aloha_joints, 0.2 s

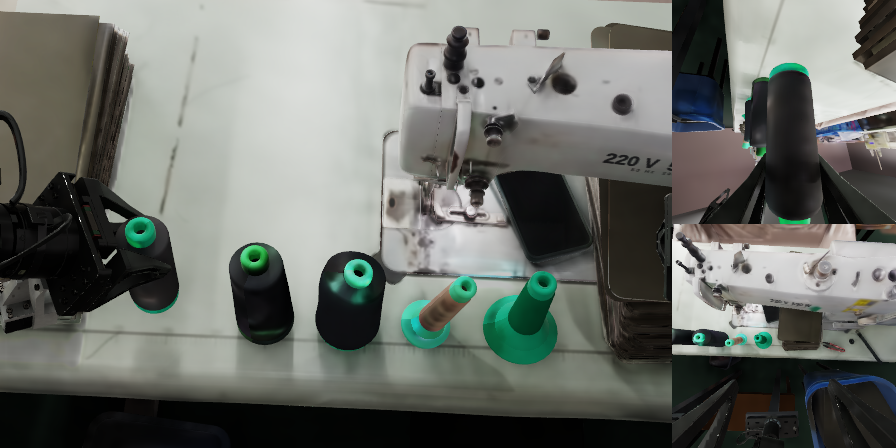R joints -13 75 98 -83 -6 -12, 273 -275 318, 50 -1 -86, 0 -100 1, 95. L joints 7 92 68 -47 43 -114, 352 162 149, 32 -64 -70, 91 42 3, 46. Camera -1 -4 849, 48 0 -88, 0 -100 0
[0.124, 1.605, 1.181, -0.826, 0.742, -1.990, 0.49, -0.230, 1.316, 1.714, -1.451, -0.100, -0.205, 1.00]

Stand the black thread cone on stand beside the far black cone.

[0.112, 1.582, 1.111, -0.806, 0.782, -1.988, 0.34, -0.230, 1.316, 1.714, -1.451, -0.100, -0.205, 1.00]
